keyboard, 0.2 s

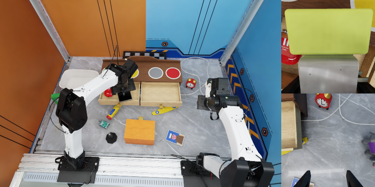R 307 730 403, 4 88 48, 99 1 -12, 57. L -112 776 521, -8 94 32, 97 -1 25, 84. Camera 905, -1 84 54, 100 2 0

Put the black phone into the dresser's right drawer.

L> s1
